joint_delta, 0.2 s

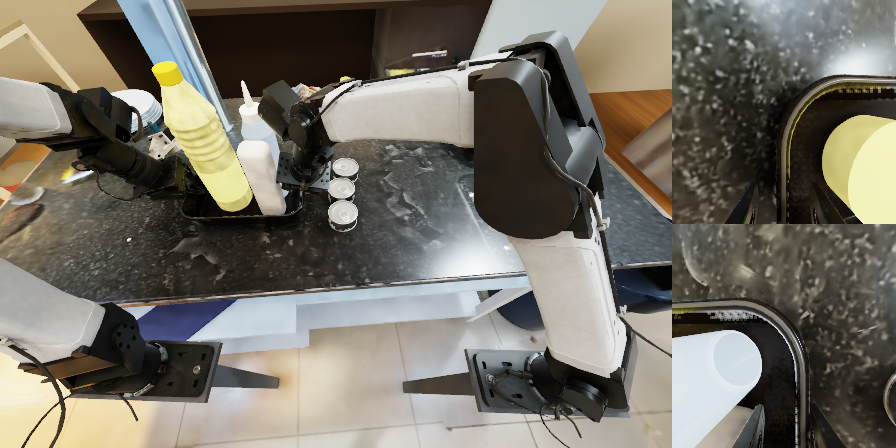R joints 50 133 108 -42 2 48, 357 102 41, 28 29 -92, 5 -96 -28, 32. L joints 15 98 57 -35 19 6, 342 345 40, 31 -25 -92, 6 -96 28, 37. Camera -21 2 459, 56 3 -83, 3 -100 -1

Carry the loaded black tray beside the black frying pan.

R501504481509508498499 L497502484523493496499
